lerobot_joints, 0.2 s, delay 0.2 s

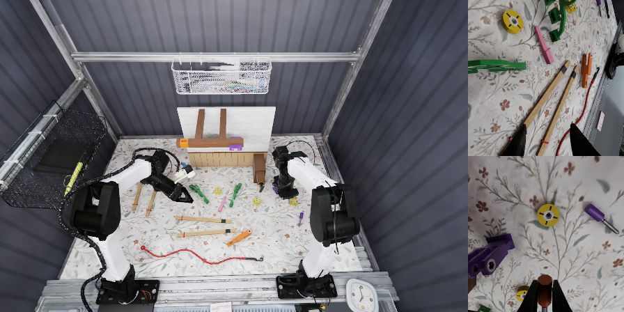R joints 10 101 74 -62 7 87, 319 -273 85, 3 -12 -99, -97 -23 0, 13. L joints -11 109 77 -61 46 32, 305 122 99, -18 -69 -70, -60 -49 63, 40. Camera -131 -53 891, 64 -2 -77, -2 -100 0
{"right_j1.pos": 9.5, "right_j2.pos": 100.9, "right_j3.pos": 73.8, "right_j4.pos": -62.3, "right_j5.pos": 6.9, "right_j6.pos": 86.6, "right_grip.pos": 14, "left_j1.pos": -11.1, "left_j2.pos": 109.2, "left_j3.pos": 76.9, "left_j4.pos": -61.0, "left_j5.pos": 45.6, "left_j6.pos": 31.7, "left_grip.pos": 44}

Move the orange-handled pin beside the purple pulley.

{"right_j1.pos": 10.7, "right_j2.pos": 106.3, "right_j3.pos": 77.5, "right_j4.pos": -63.8, "right_j5.pos": 8.9, "right_j6.pos": 105.5, "right_grip.pos": 0, "left_j1.pos": -11.1, "left_j2.pos": 109.2, "left_j3.pos": 76.9, "left_j4.pos": -61.0, "left_j5.pos": 45.6, "left_j6.pos": 31.7, "left_grip.pos": 45}
